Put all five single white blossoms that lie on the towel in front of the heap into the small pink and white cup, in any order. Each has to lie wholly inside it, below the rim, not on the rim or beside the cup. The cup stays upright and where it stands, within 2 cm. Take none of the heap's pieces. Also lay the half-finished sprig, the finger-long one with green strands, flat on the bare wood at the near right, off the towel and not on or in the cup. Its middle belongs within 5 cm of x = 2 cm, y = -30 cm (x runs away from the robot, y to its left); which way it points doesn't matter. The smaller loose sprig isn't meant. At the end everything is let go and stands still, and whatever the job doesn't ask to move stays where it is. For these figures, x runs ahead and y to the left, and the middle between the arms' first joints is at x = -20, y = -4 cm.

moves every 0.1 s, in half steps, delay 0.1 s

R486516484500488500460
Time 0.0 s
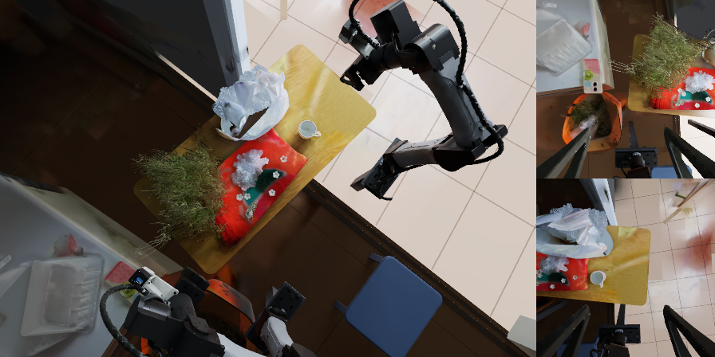C580 R555702358464589529564501576093 L445700220464589529564501577093

R472530469499474498460
R451554443501454496461
R434562425503438497481
R421568413504426501490
R414568411503422503500
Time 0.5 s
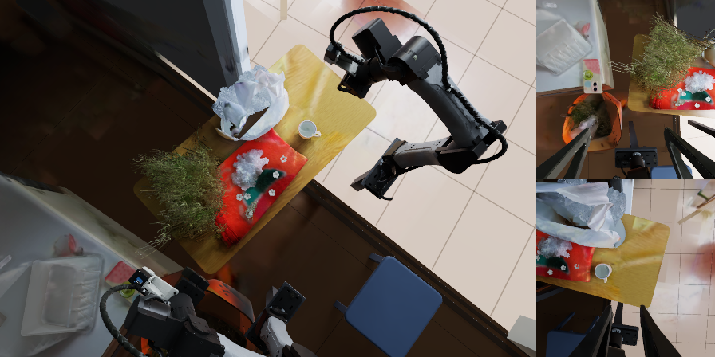C580 R549712349465592518546500589036 L445700220464589529564501577093

R410570410504420505500
R407572409504418505500
R407576409501416504500
R405580410501416502500
R407584409499416503500
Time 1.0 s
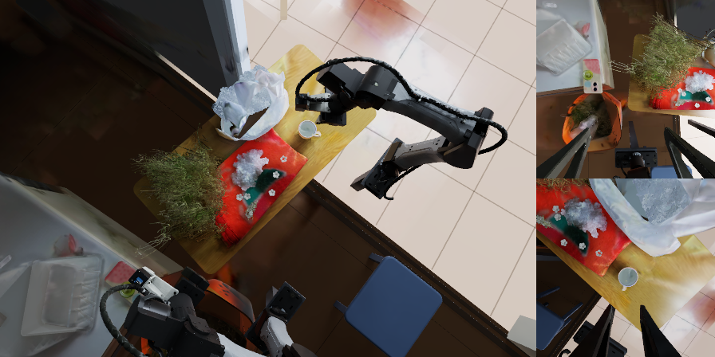C580 R534729331463593499497499600036 L445700220464589529564501577093

R410584406499416503500
R416588410498416501500
R422592415496416501500
R441590434497440503500
R455582450496462506500
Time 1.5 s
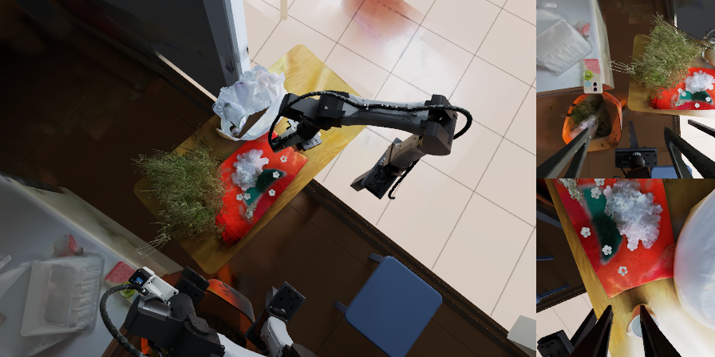C580 R518748315473594482449502586036 L445700220464589529564501577093

R472562467496480508500
R480554477496488506500
R486542484496492506500
R490536484495494504500
R494528483494494502500
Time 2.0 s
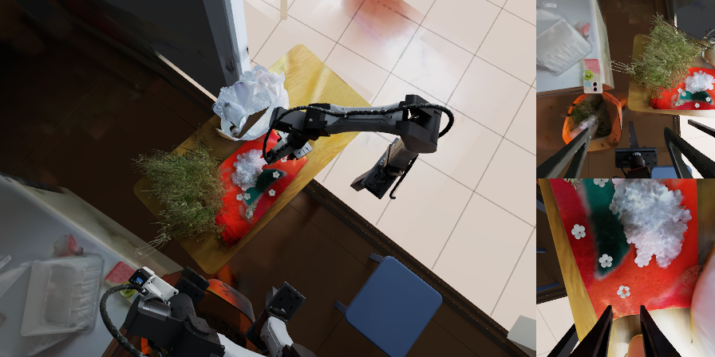C580 R514760312472594480441499581036 L445700220464589529564501577093

R496524482494494500500
R500520483493494498500
R504516482493494498500
R508512480492494496500
R508510480494494496500
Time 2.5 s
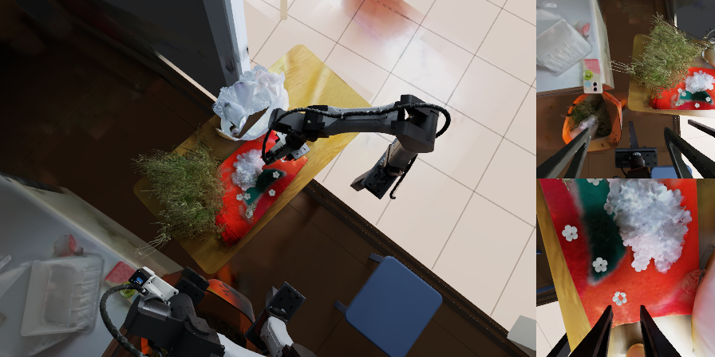C580 R512762313470593480441498581036 L445700220464589529564501577093

R508510480494494496500
R509510482494494496500
R509510482494494496500
R509510484494494496500
R509510484494494496500
R509510484494494496500
R509510484494494496500
R509510484494494496500
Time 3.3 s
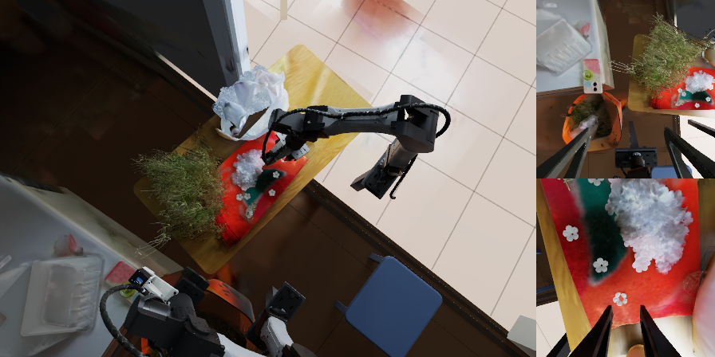C580 R512762312470593480440498580036 L445700220464589529564501577093

R509510484494496496500
R508508487494496496500
R507504491
R504502494
R505500496
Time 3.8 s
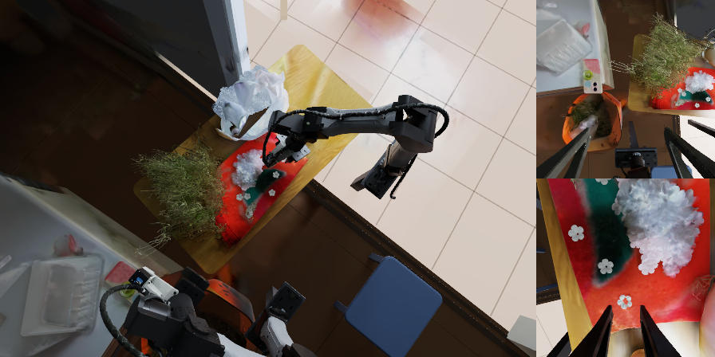C580 R512763311471593477438500579036 L445700220464589529564501577093

R505502496
R506502498
R506502498
R506502498
R506502498
R506502498
R506502498
R504502499
R504502499
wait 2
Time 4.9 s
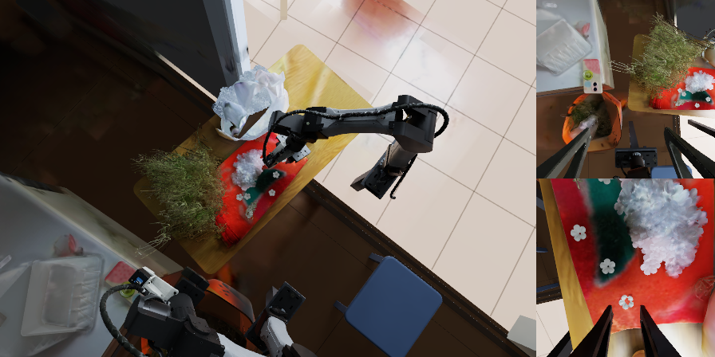C580 R513763310472593477438501579036 L445700220464589529564501577093

hold
R503514501
R503528501
R503534503
R495528504
R487516506502502506500
R486510507503502508500
R487508506503502508500
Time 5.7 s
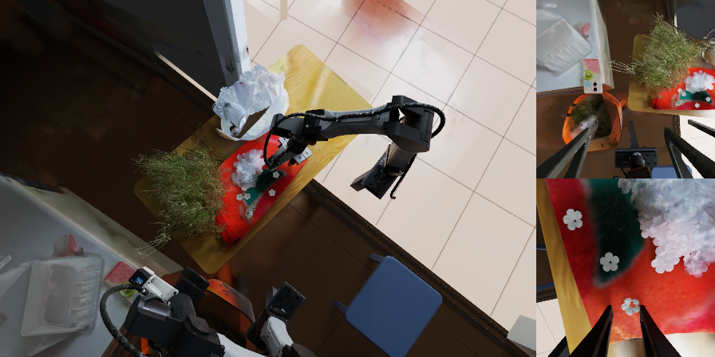C580 R515769310475594476438504578036 L445700220464589529564501577093

R487506506502502506500
R487506506502502506500
R487504506502502506500
R487504506502502506500
R487506506502502506500
R487504506502502506500
R487504506502502506500
R487504506
R487506506
R488504508
R488504508
R490504508
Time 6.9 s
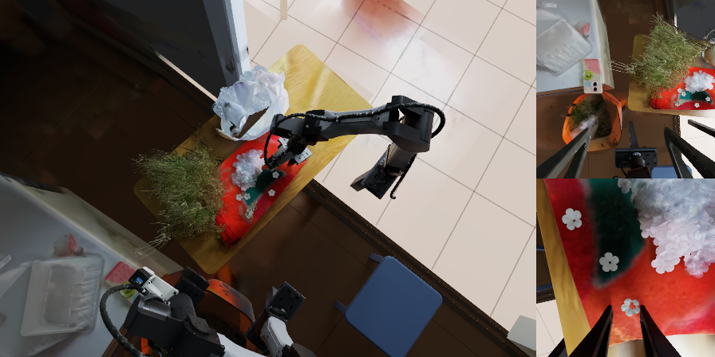C580 R515769310474593476438503578036 L445700220464589529564501577093

R491506505
R491506505
R491506505
R492504507
R492504507
R492506507
R492504507
R492504507
R492506507
R494506506
R494508506503502503495
R494510506503502501495
